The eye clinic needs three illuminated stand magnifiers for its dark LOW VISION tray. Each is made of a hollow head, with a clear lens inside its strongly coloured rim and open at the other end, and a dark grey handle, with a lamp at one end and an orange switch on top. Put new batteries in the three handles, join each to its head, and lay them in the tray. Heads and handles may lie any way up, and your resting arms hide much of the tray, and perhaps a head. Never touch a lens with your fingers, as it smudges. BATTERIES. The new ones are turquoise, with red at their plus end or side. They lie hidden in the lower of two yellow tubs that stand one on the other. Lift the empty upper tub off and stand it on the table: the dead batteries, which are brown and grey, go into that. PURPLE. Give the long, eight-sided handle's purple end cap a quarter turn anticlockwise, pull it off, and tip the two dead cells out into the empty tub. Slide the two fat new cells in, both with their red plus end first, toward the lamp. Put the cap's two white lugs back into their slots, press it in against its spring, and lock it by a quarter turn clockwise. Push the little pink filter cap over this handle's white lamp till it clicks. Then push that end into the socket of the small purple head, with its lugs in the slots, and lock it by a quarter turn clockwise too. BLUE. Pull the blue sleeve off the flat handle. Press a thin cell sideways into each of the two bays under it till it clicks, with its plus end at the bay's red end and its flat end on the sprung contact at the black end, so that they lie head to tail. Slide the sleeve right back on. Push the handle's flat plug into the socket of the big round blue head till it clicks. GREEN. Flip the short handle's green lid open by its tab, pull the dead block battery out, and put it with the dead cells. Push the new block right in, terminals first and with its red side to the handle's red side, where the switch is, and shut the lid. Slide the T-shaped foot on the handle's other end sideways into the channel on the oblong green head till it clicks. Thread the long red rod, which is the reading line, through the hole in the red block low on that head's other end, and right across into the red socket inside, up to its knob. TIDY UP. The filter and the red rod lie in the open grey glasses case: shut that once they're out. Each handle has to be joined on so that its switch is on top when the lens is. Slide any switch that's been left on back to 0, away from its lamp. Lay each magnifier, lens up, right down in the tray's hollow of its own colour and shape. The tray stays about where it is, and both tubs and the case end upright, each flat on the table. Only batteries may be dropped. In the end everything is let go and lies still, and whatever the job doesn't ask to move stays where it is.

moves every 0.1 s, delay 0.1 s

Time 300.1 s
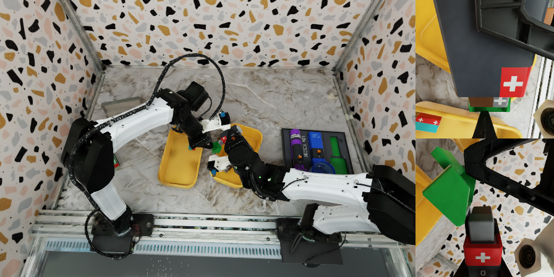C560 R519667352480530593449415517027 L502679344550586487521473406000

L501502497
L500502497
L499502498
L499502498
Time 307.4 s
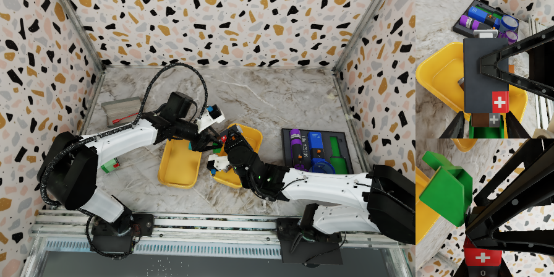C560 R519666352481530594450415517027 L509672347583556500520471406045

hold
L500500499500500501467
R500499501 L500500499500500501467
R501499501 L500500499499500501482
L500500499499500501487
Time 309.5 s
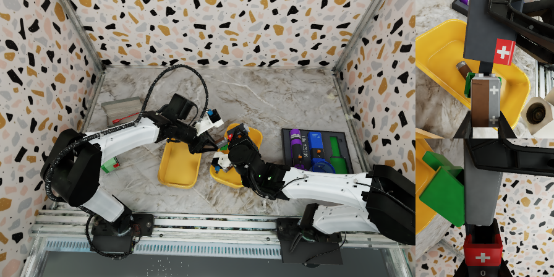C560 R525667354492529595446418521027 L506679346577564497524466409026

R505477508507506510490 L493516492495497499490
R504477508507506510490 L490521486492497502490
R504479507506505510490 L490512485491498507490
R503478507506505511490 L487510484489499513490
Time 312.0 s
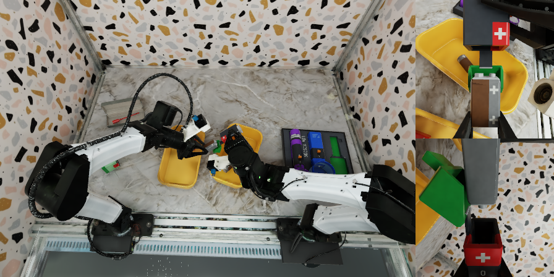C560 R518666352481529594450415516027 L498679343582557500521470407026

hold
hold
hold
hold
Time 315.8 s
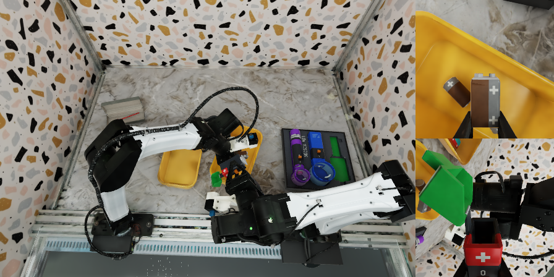C560 R518651318480530593450415516027 L524693342549587508516500401026

hold
L500500500500500500518
L500500500500500500518
L499500499500500500514
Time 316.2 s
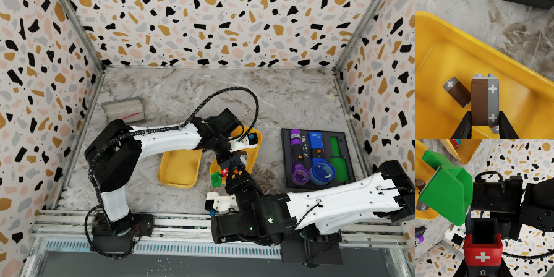C560 R518651318480530593450415516027 L524693342549587508516500401036

L498501498
L495498499498498502500
L491495500497496503500
L480488503495488504500
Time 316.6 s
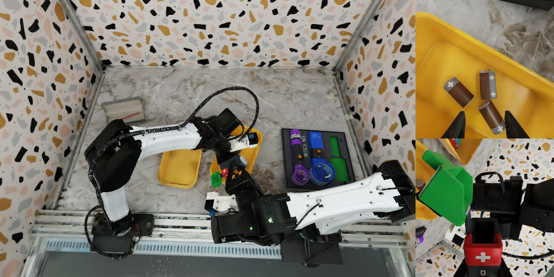C560 R518651318480530593450415516027 L524692342549587508517499401043

L469484507494480506500
L452484512493469508500
L439481518493460508500
L431484521493454509500
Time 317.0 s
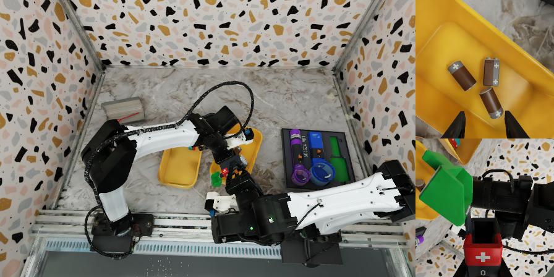C560 R518651318480530593450415516027 L518690344542590510534495406043

L426493517491452510500
L428503512489452512500
L432508509488452513500
L440508508488453512492
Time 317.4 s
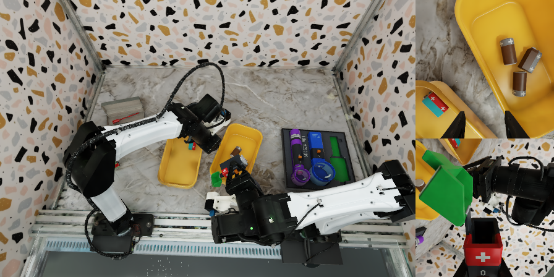C560 R518651318480530593450415516027 L501686352529594520572492431043

L446506508489453512492
L455505511492458510493
L461509513493462509500
L469518509494473508500
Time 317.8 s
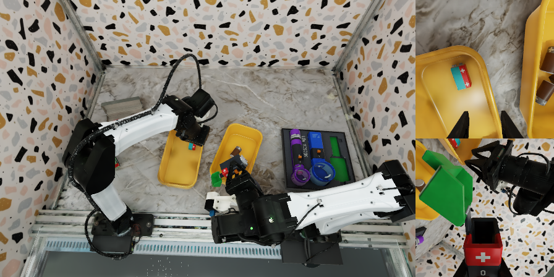C560 R518651318480530593450415516027 L490687358513597521594494467034

L475522507495481507500
L481520501496490506500
L484518498497495505500
L485513497498497505500
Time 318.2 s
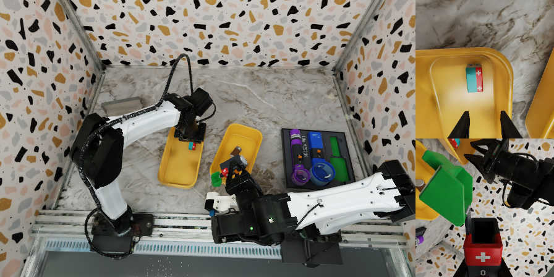C560 R518651318480530593450415516027 L486691361507598518599496483034

L485512496498497505500
L484511496498497505500
L484511495498498505500
L484511495497498506500
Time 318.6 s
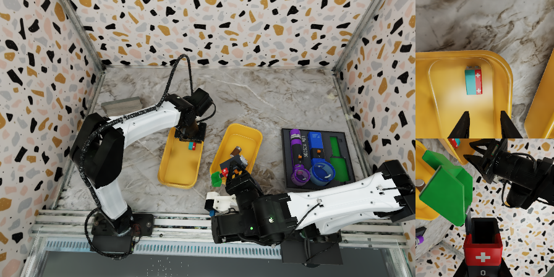C560 R518651318480530593450415516027 L486692361507598519599496484034

L484510495497498506500
L486507496498498505500
L489506495498499504500
L494503496498499503500
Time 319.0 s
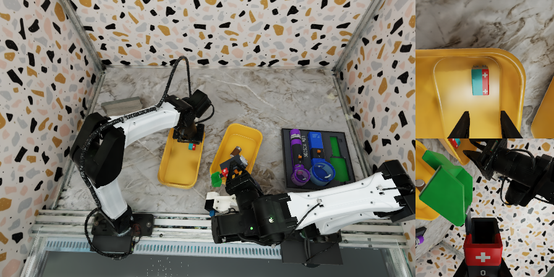C560 R518651318480530593450415516027 L483694361504598518599499485034

L498500498
hold
hold
L502499501
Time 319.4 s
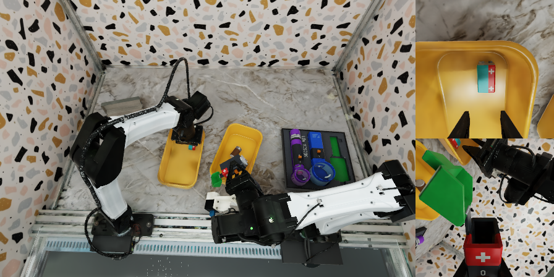C560 R518651318480530593450415516027 L482695360501599517599501486034

L502499501
L502498501
L502498501
L502498502
L502498502
L502498501
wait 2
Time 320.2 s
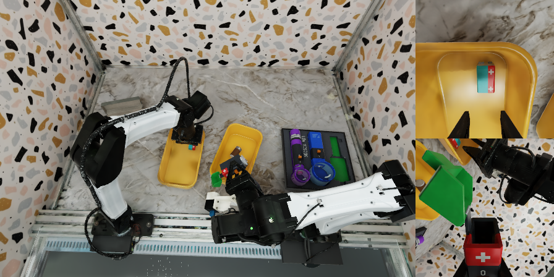C560 R518651318480530593450415516027 L482695360501599517599501486034

hold
L505504504502501495505
L510508509503502491505
L509520509503502490500
L505531507501502490500
L501537503500502494500
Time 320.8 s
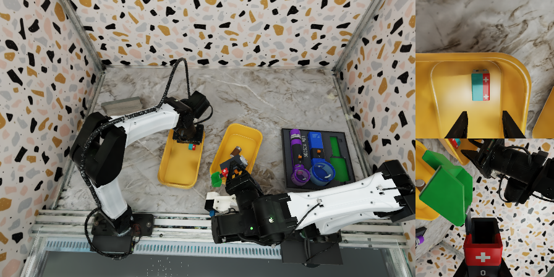C560 R518651318480530593450415516027 L484697362507598519599496487038

L499537500499502496500
L500527498499502498500
L499518497498502499500
L500509499
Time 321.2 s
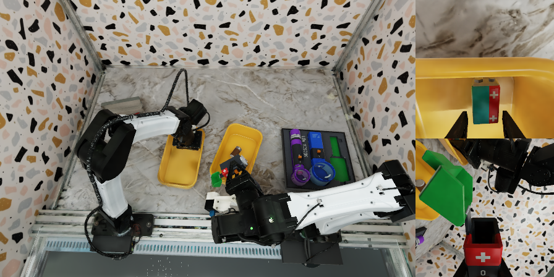C560 R518651318480530593450415516027 L482707361508598517599494487038

L500507498
L500505498
L500505498
L500505498
L500505498
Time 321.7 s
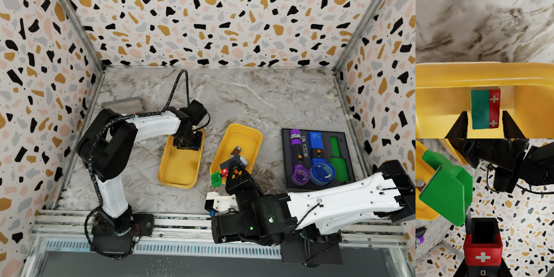C560 R518651318480530593450415516027 L483708362508598517599494487038

L499505497
L498504497
L499502498
hold
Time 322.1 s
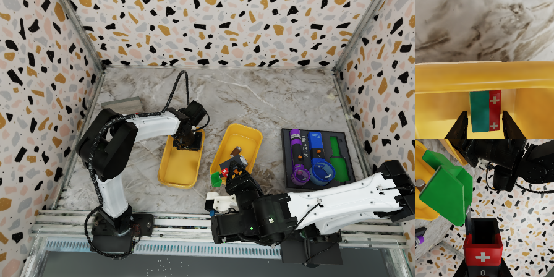C560 R518651318480530593450415516027 L482709361509598516599493486038

hold
hold
R491500502498497501490 L500500500500500499475
R483499503496493502490 L500500500500500500475
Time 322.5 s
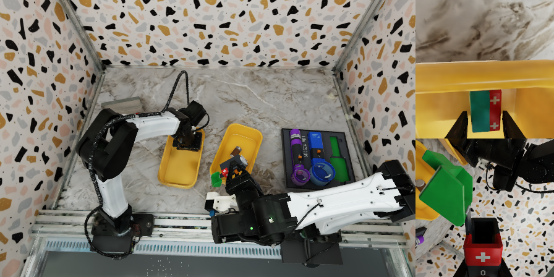C560 R517651317480530593450415516027 L482709361509598516599493486032

R479498509495487505490 L500500499500500500486
R478496515494484507490 L499500498500500500486
R479497518494481508490 L497498496499500501486
R476495518493479509490 L496496494
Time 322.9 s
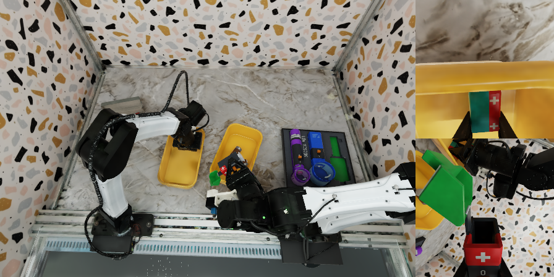C560 R516653321471534589452414517027 L482709361510598516599493485027

R475497517493478509490 L494487491498500502490
R475497516493478510490 L492477489497500502490
R474495515493477511490 L495466490
R473493514493477512490 L500455494500500500490
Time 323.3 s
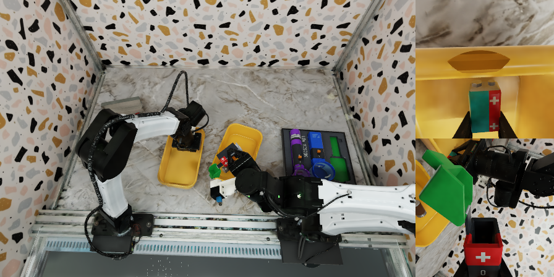C560 R515656330458540582454413519027 L481708359507599513599494486027

R471489513494475514490 L506455503503500498490
R469486511494473516490 L507461504504500497490
R467486514495469519490 L505469495500501497490
R464485516495465521490 L504472487497501498490
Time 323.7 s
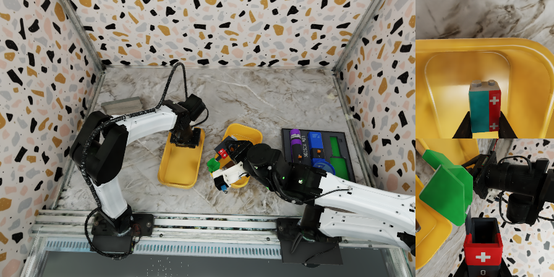C560 R513658337444544570458412522027 L481700359508599512599494486027

R465495525494462522490 L510457477493504495490
R466500529494459523490 L516442470491505492490
R472508535493462522490 L528430461490508487490
R475509537493465521490 L534426452488510484490
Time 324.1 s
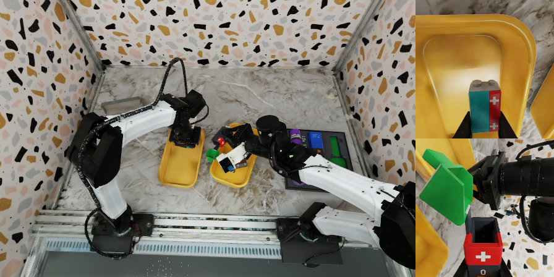C560 R511668351426546550465411530027 L483692354511599504598490484027

R478497534497473519490 L535434450487512484490
R481485532502480517490 L535441453487512484490
R485477518506486513490 L528457470491509488490
R489478510507491510490 L523467485495507491490
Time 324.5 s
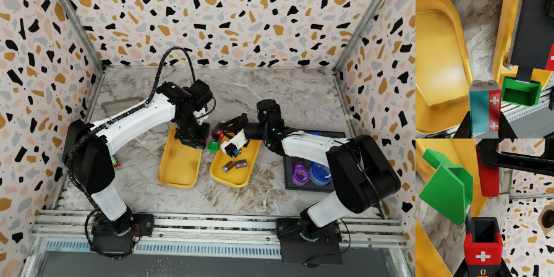C560 R508678364415543531469412537027 L494675344525597492593474476027

R492480504507493507490 L514480498498504494490
R493482503506494506490 L509489505499502497490
R494483503506494506490 L505495503
R494484503505495506490 L504493500
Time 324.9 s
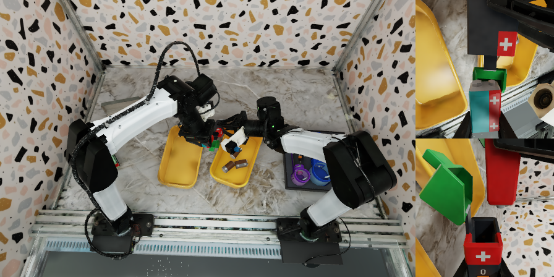C560 R508677364413540529471411535027 L498670343529595489591469473027

R494484504505495506490 L503491499
R494484504505495505490 L503489498
R495486504505496505490 L503489499
R497489502504497503490 L503490499
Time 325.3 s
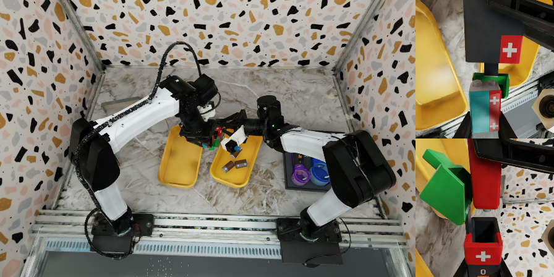C560 R507675365412537528472410533027 L499671343529595489591469473027

R498495500502498502490 L503491499
L501495498
L500497498
L500498499
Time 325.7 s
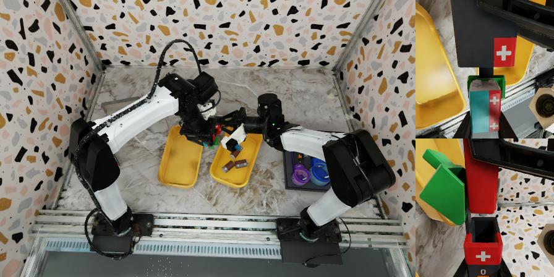C560 R506672365410534527474408529027 L499669343530595488591468473027

L501498499
L501498500
L501498500
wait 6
L503499502499500496490
L506499504498500493490
L506499504498500494490
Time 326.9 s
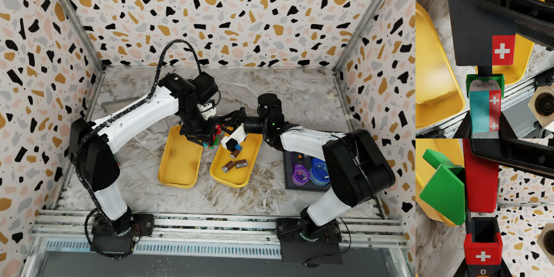C560 R506672365410534527474408529027 L500669343531594487590466473027

L503501505499500495490
L502503505499500497490
L501504504
L499504503
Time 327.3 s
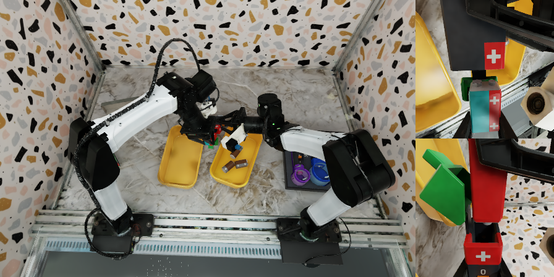C560 R506672365410534527474408529027 L501668344535593487589462473027

L499505503
L499505502
L500505504
L501506506
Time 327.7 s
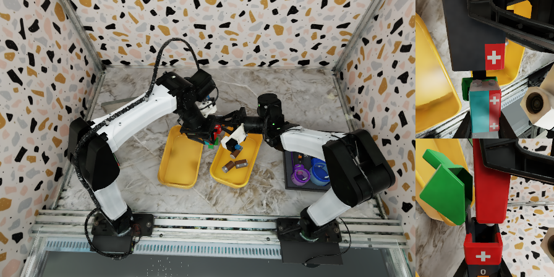C560 R506673365410534527474408529027 L500668344536592487588462473027

L502506507
L502506508
L502507507
L501509505
L501510504
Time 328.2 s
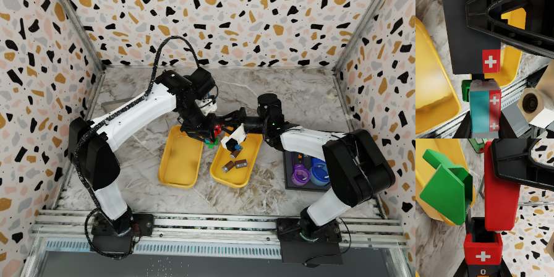C560 R506673365410534527474408529027 L501667346537592488588461473027

L501509503
L501509503
L501508503
L501504502
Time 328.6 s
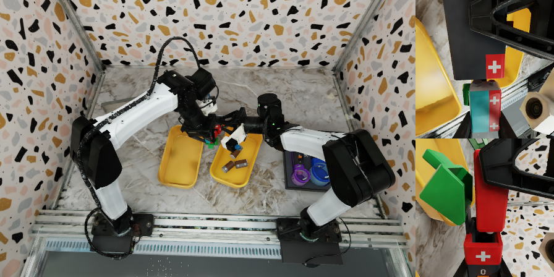C560 R506673365410534527474408529027 L501668346536592486588461474027

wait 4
L500500501
L500501502
L500501504
L500502505
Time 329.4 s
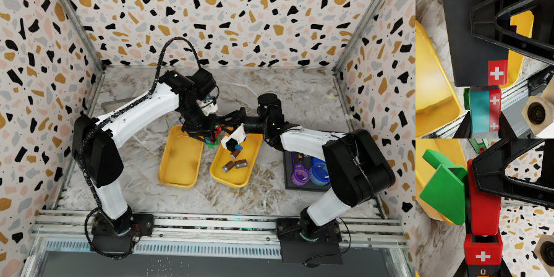C560 R506673365410534527474408529027 L501669347536592486588461473027

R500500499 L501503507
R499500499 L502503507
L501503506
R498500498 L501503507
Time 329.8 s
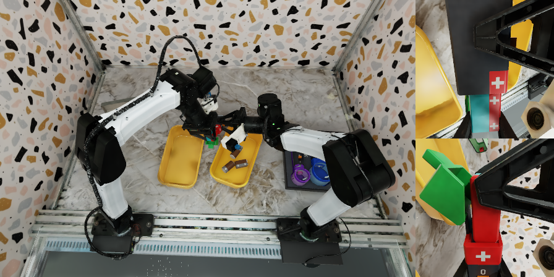C560 R506673366410535528474408529027 L502669349536592486588461474027

R498500496500498500490 L502502508
R498500496 L503502508
R498500496 L503501508
R497500495499497501490 L503501508
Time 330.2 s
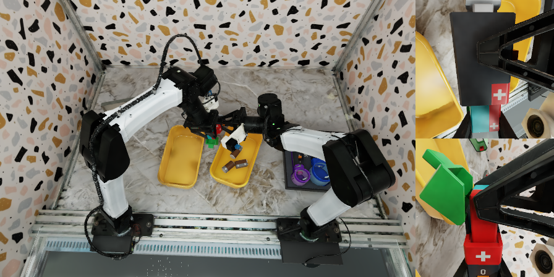C560 R506673366410535528474408530027 L503670351536592486588461474027

R497500495 L503501508501500499490
R497499494499497501490 L503500508
R496500492499496501490 L503500508503500499490
R496499491499495501490 L503500510503499499490
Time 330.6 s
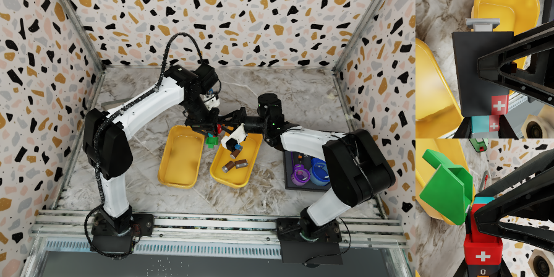C560 R506673366410534528474408529027 L503671353536592486588461474027

R495499489498494501490 L504500512504499498490
R494499488498494501490 L505499513505499498490
R494499486498493502490 L506499516506499498490
R493499484498492502490 L506499519507499497490
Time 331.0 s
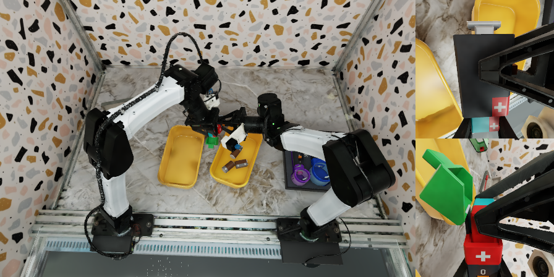C560 R506673366410535527473408530027 L503671353536592486588461474027

R492498482497491503490 L507499521509499497490
R491498480497490503490 L508498524510499496490
R490498478497489503490 L509498527511499496490
R489498477497489503490 L510498528512499496490
R489498475496488503490 L510498531513498495490
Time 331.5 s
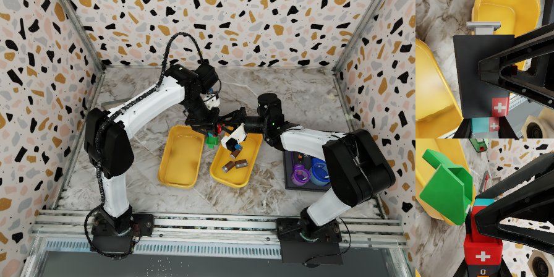C560 R506673366410535527474408530027 L504671354536592486588461474027

R488498473496487504490 L510498532513498495490
R487498472496486504490 L511497534514498495490
R486498470495485504490 L512497536515498495490
R500500500500500500490 L500500500500500500490
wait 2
R499499498
R499500498 L500500502501500500514
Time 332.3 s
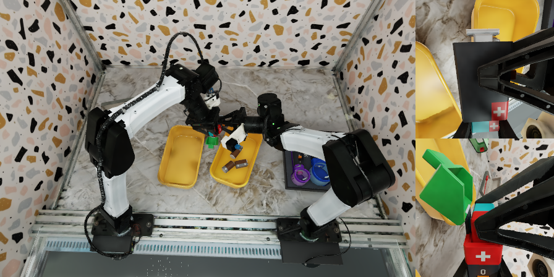C560 R506673366410535527473408530027 L504671354537592486588461474027

R499499498 L500500501501500500512
R499500498 L500500501501500500509
R499499498 L499500499
R499499498 L497497494
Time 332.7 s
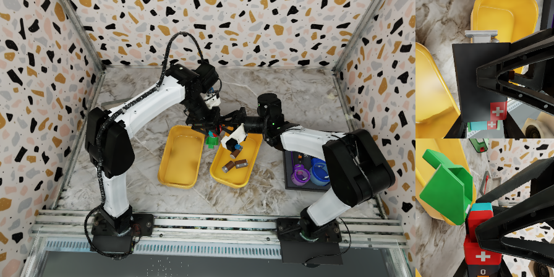C560 R506673366410535527473408530027 L504671354537592486588461474039

R499499498 L495495488
R499499499 L494492485
L492489482
L495488490504498499500
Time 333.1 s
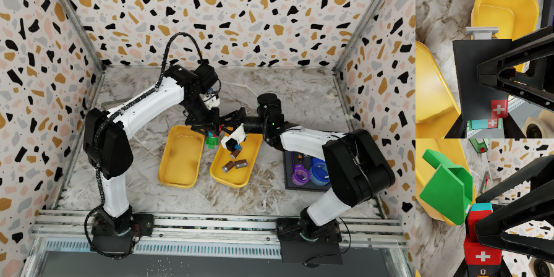C560 R506673365410535527473408530027 L503670354537592487588460473038

L497491498507496499500
L501492507517491497488
L504491515527486495488
L504486515537480491486
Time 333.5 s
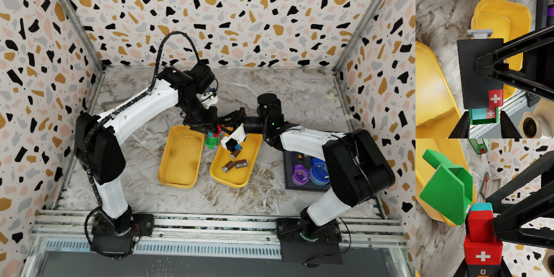C560 R506673365410535526473408530027 L503669354541591496588460473030

L505477517545477488492
L502474517549474486485
R501500502 L501470517551474485485
R502500503 L501467516551474483481
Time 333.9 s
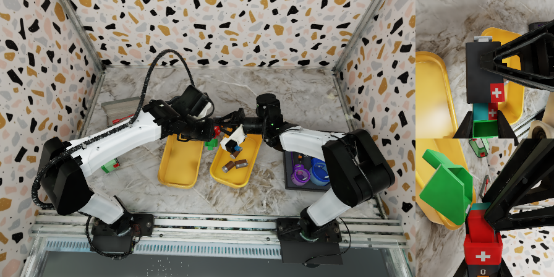C560 R505673364409534524473408528027 L502669352545582535589463473026

R502501504 L499465513551474482481
R503501504 L498469507547476482474
R503501504 L497473502543478482474
R503501504 L498487497531485488474
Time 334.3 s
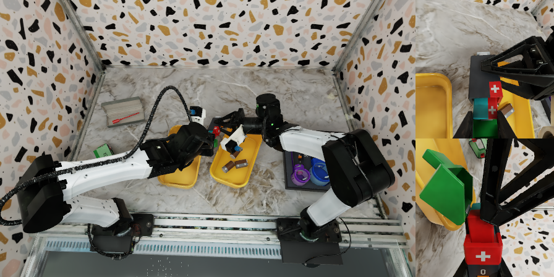C560 R505672364409534524473408528027 L501668352543554573590466472026

R503501504499503500490 L499500491520492494490
R503501505499503499490 L500501493511496497490
R503501505499503499490 L500500494506498498490
R503501505499503499490 L500501495503499499490
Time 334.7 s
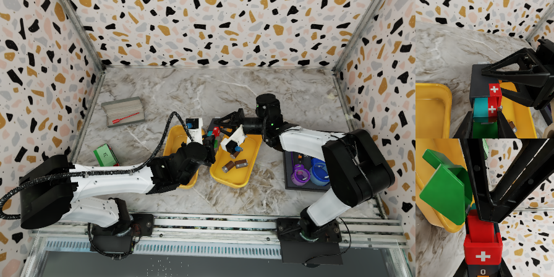C560 R504672363409534522473408528027 L501668351539536585590466473026

R503501505500503499490 L500501495
R503501505500503499490 L500501494
R502501505 L500501494
R502501505 L500501495
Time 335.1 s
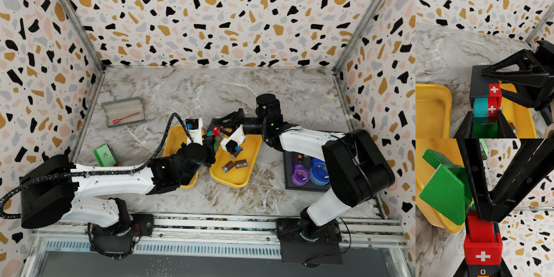C560 R504672363409534522473408530027 L501668351539535585590466473026

R502501505501503499490 L500502495
R502501505501503499490 L500502495
R502501505502503499490 L500502495501500499514
R502501505502503499490 L500502495501500499513
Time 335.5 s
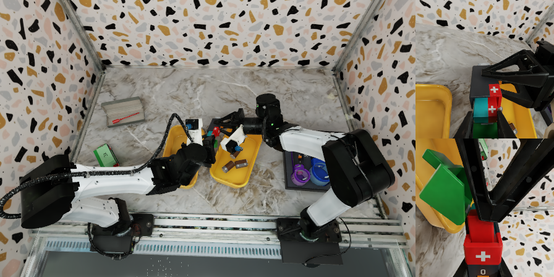C560 R504672363409534522474408530027 L501668351539534585590466473026

R502501505502503499490 L500502495501500500511
R497498495502496500490 L498500499
R492497488502492501490 L496498502
R492497488502492501490 L497498502
